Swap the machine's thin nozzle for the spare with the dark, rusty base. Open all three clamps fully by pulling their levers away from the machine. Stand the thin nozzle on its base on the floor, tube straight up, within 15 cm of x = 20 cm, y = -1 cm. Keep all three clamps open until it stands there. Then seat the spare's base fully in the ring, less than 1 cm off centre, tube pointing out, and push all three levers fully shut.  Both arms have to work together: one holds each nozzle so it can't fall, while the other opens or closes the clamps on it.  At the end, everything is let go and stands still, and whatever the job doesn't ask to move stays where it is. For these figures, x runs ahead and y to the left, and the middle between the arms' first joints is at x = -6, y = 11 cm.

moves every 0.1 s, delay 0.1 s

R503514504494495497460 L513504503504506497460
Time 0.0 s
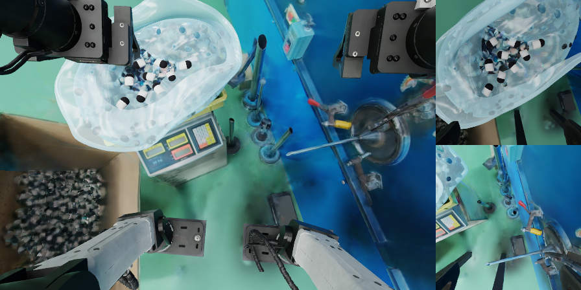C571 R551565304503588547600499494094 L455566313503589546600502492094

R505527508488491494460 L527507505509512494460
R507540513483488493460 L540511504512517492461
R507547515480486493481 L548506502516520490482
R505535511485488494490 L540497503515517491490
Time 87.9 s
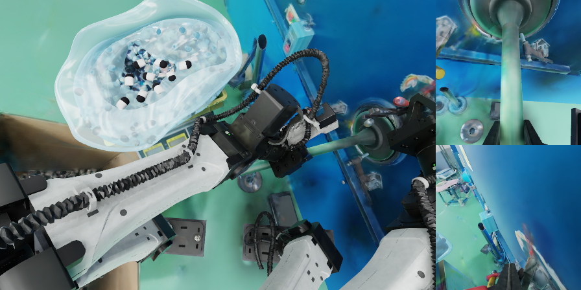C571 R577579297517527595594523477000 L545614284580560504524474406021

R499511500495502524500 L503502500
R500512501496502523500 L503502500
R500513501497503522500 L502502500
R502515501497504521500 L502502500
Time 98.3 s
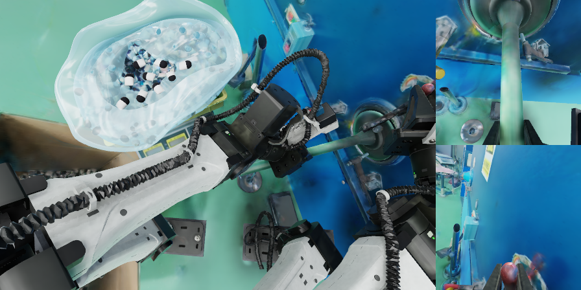C571 R574572298517507598595472486013 L545614284580560504524474406020

R503534498490507551490 L503501500
R501534498490507550490 L503502499
R499535497490506548490 L502502500
R497536496490505545490 L502501500
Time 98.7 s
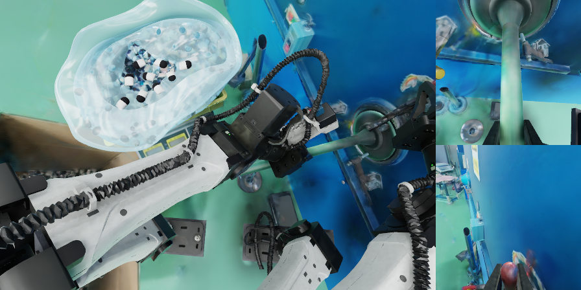C571 R577572298519515597598495481013 L545614284580560504524474406020

R494537496490505544490 L502502500
R492538495490504543490 L503502499
R491538495490504542490 L502502500
R491537495491504541490 L502501500
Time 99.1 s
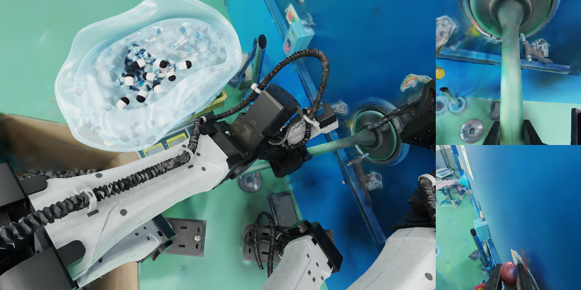C571 R579572299520521596597509478013 L545614284580560504524474406020

R491537495491504540490 L502502500
R491537495492504539490 L503502499
R491537495493504538490 L503502500
R491537495493504537490 L502502500
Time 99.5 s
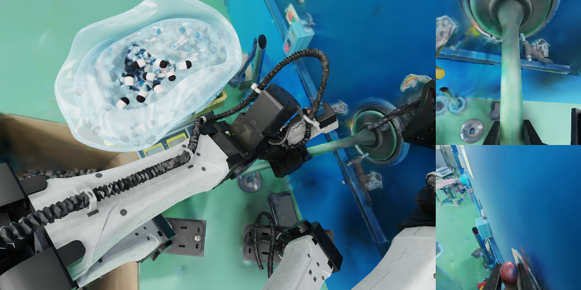C571 R579572299519523595597512478014 L545614284580560504524474406020

R491537495493504537490 L502502500
R491537495493504537490 L502502500
R491536495493504536490 L503501499
R491536495493504535490 L502502499
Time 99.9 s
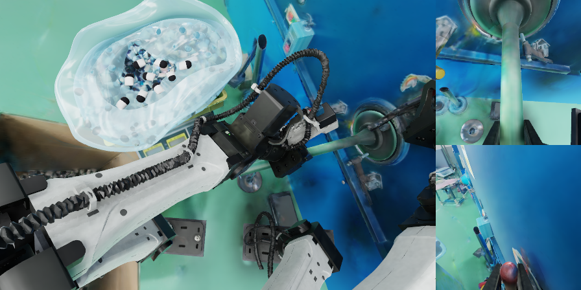C571 R579572299518523596597513479014 L545614284580560504524474406020

R491536495493505534490 L502502500
R491536495493505533490 L502502500
R492536495492505533490 L503501500
R492536495492505533490 L503501499
R494528496494504525490 L502501500499500500490
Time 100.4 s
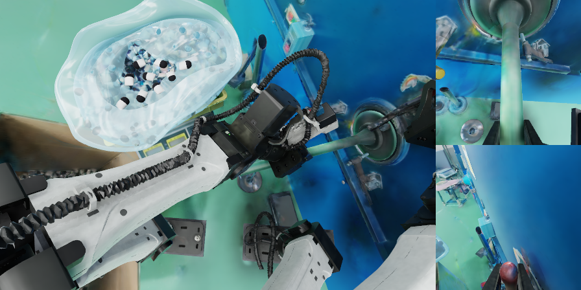C571 R579572299516524596597515480015 L545614284580560504524474406020

R496520498496503517490 L502500500
R498512499498502509490 L501500501
R500505500500501502490 L501499501500500499490
R500503500501500497514
R499501500502499492513
R499499501503499486511
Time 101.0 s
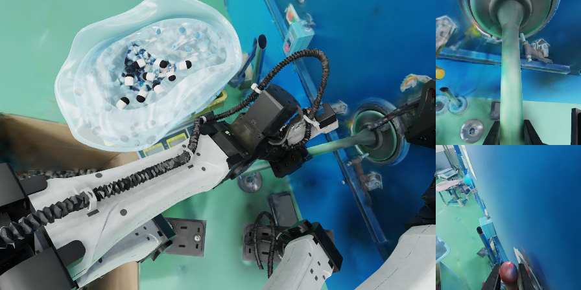C571 R578574299514525596596519481021 L545614284580560504524474406020

R504487501506500475500
R503476496505499478500
R500469490502498483500
R497456487501500485500
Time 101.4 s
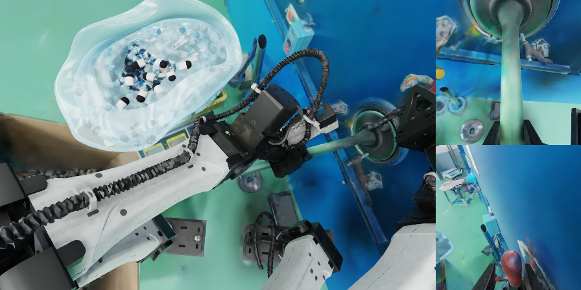C571 R577576298513525596596520482026 L545614284580560504524474406020

R495443486502501483500
R487444486501503480500
R477450485500504479500
R471469493495502482509
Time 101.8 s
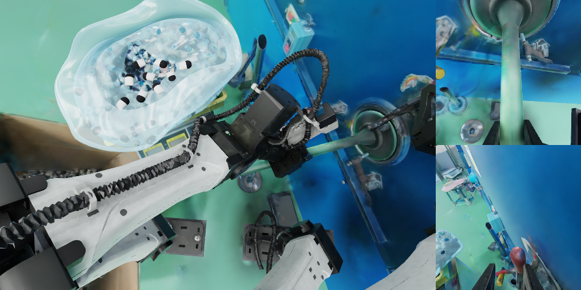C571 R575569294513529595594526479026 L545614284580560504524474406020

R472482501491500486509
R479493511486498489505
R487499515484499491500
R496503518482501490500
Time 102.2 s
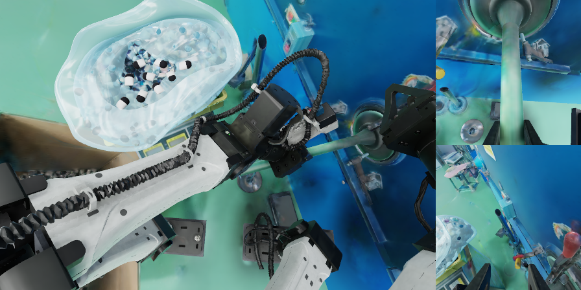C571 R562570295505543590594528481035 L545614284580560504524474406020

R501505520482502489500
R505503521483503487500
R507500523485503486500
R509499525486503486500
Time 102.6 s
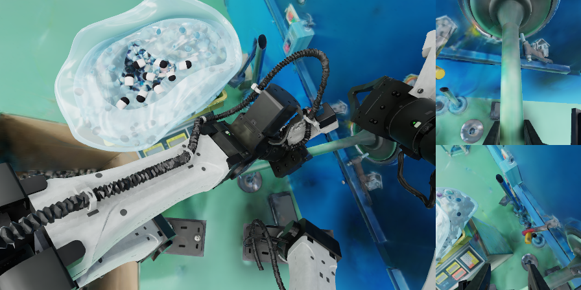C571 R556582300496569572592532475035 L545614284580560504524474406020

R509500528487503486500
R510500530488502485500
R510502531488501485500
R511504531489499483500
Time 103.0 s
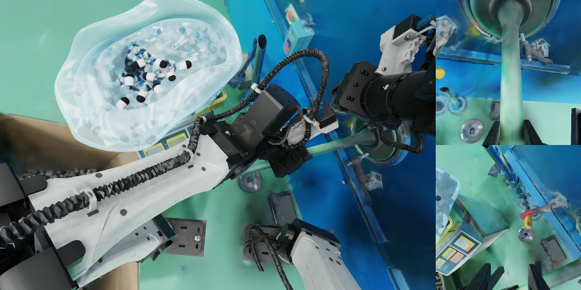C571 R553591305494587549591525466035 L545614284580560504524474406020

R511507531489497483500
R512510528489494481500
R513512528489492481500
R513514524489490480500
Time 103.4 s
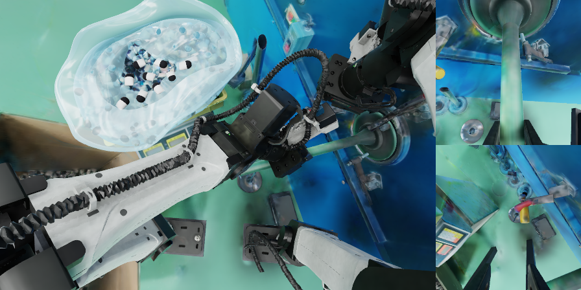C571 R552601310497597524592512462035 L545614284580560504524474406020

R513515522490488480500
R514516519490486480500
R514516518490484480500
R514515517491483481500
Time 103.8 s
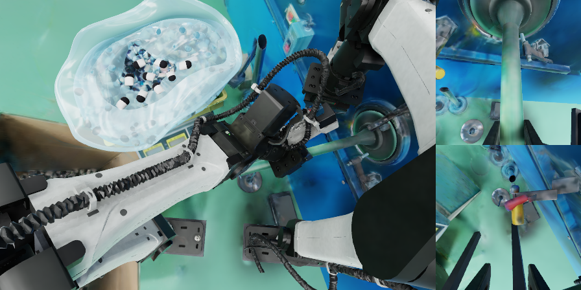C571 R552613311505600500594496466035 L545614284580560504524474406020

R513512517492482482500
R513507517495483484500
R512503519498484487500
R511501520501484489500
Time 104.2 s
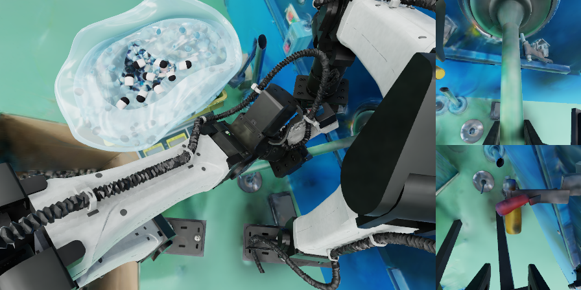C571 R552621309514598482595482475035 L545614284580560504524474406020

R509499521502485491500
R508498521503485492500
R507498522503485492500
R507498522503485493500
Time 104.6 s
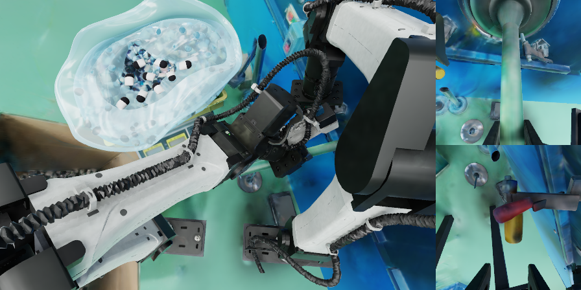C571 R552625309517596476595478479035 L545614284580560504524474406020

R507499522503486493500
R507497521504486493500
R507494521505487493500
R507492521507487494500
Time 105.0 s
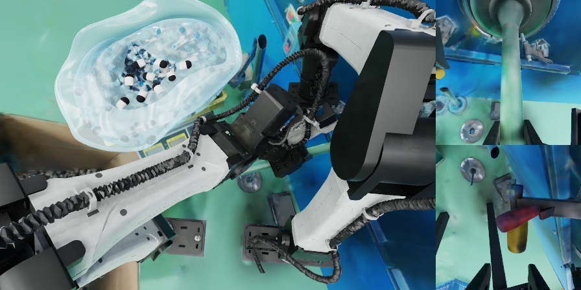C571 R552627309518594473595476482035 L545614284580560504524474406020

R508491521507487494500
R508491521507487494500
R508491521507488495500
R507492520507489495500
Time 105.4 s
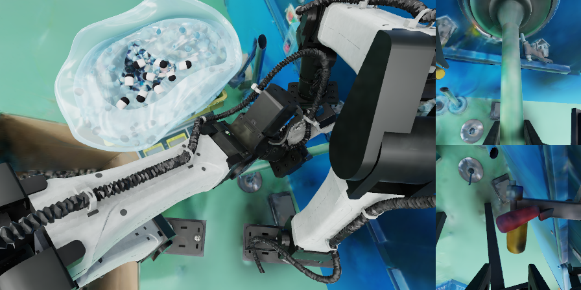C571 R552627310521594473596475485035 L545614284580560504524474406020

R506494516506491497500
R504496512505494498500
R502497508504497499500
R501497505503499500500
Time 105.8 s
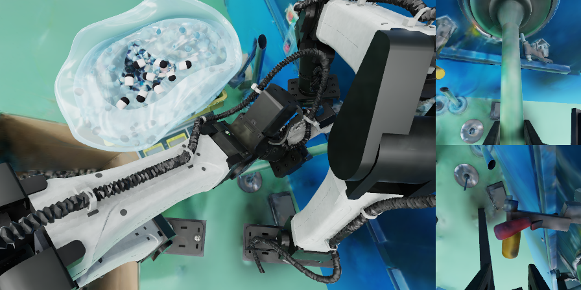C571 R554626313526594478596472492035 L545614284580560504524474406020

R500497503
R499497501
R499497501
R499497500
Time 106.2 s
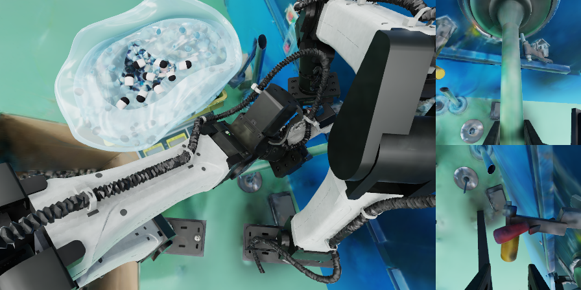C571 R554626314526594480596472492035 L545614284580560504524474406020

R499497500
R499498499
R499498499
hold
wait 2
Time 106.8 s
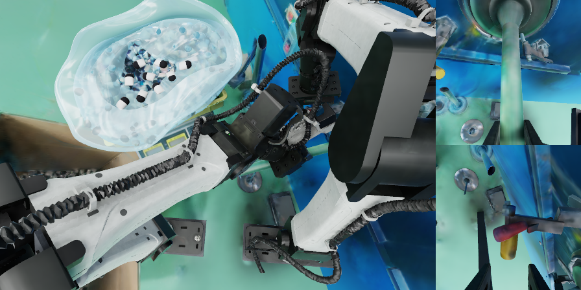C571 R554625315526595481596472492035 L545614284580560504524474406020

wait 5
R501507500501500500500
R503514500
R505518499502500500500
R505522497
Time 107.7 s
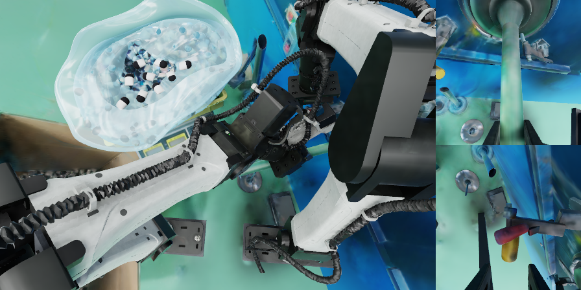C571 R554626315526595482596472492035 L545614284580560504524474406020

R505521494499499500500
R506520492
R506516493
R505512494
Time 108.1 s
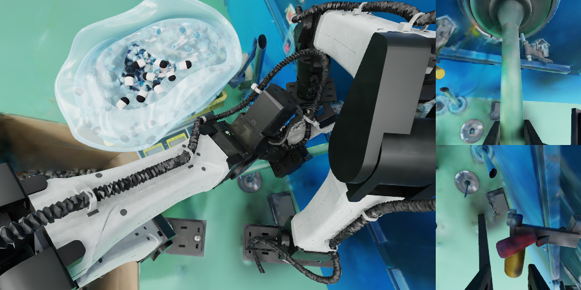C571 R554631313526595482596472492035 L545614284580560504524474406020

R505507498499499500493
R504507497499499500493
R504506496
R504506496
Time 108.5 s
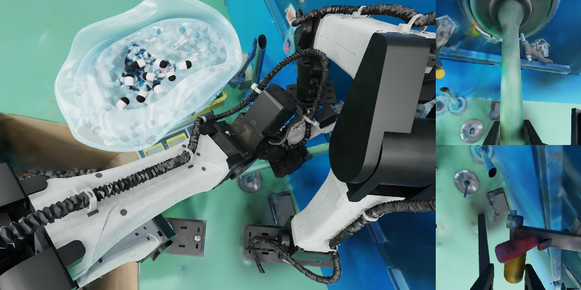C571 R555632313526595482596472491029 L545614284580560504524474406020

R504506496
R503504497
R501503499499500500492
R500502499499500499492
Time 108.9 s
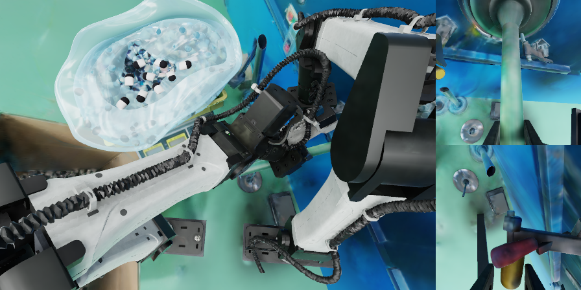C571 R555633313526595482596473492027 L545614284580560504524474406020

R500501499499500499495
hold
hold
hold
R500501499499500500479
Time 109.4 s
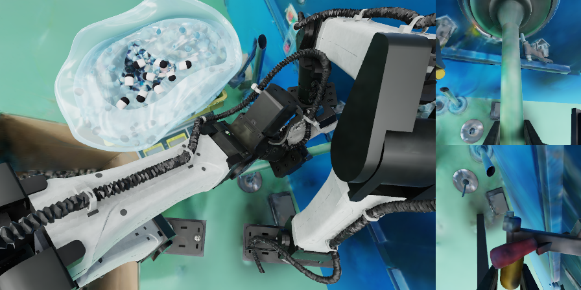C571 R556633313526595482596472492021 L545614284580560504524474406020

R500501499499500500480
R499502500499499501482
R499502500499499501483
R499502500499499501483
R501499494495492502490
R503497488491485503490
R504495483488478504490
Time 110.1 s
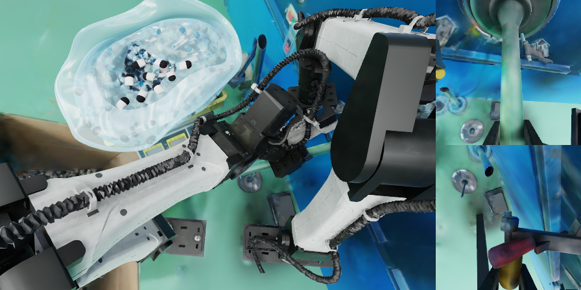C571 R556633312527595481596472493018 L545614284580560504524474406020

R506493480486473505490
R507493481486470507490
R508493482486468507490
R510493483486466507490
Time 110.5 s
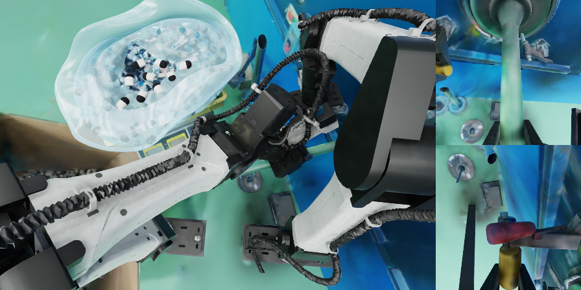C571 R557631309527594480596475512017 L545614284580560504524474406020

R511493484487464506490
R513492484486462505490
R515492485486461504490
R517493487486461504490
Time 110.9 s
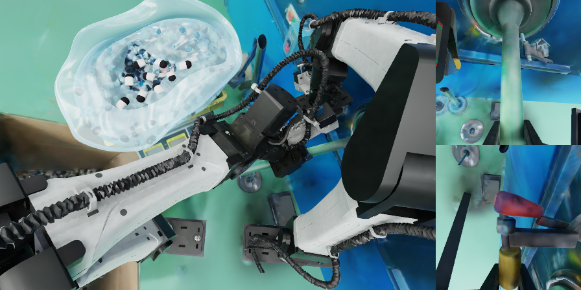C571 R560629307524595480592484535017 L545614284580560504524474406020

R518493489487460503490
R519493491489464502490
R520494493490468501490
R514496496493472501518
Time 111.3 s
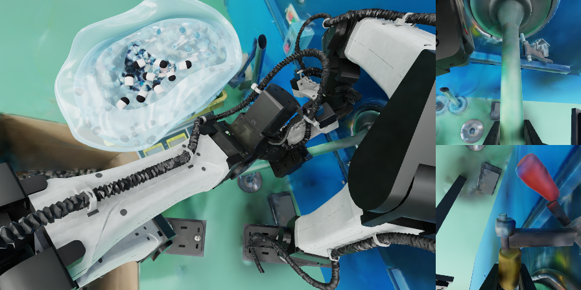C571 R563627305523595480581492558018 L545614284580560504524474406020

R508499499494475502518
R500488497493480503516
R493474496493488504500
R488470508495488507500
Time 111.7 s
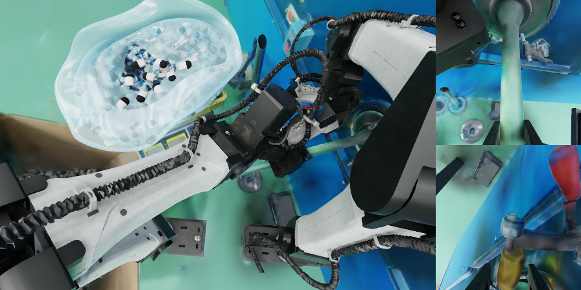C571 R565626303525595479567499574034 L545614284580560504524474406020

R486469520496487510500
R481484530496484513500
R478501532493482516500
R479510520492485514500
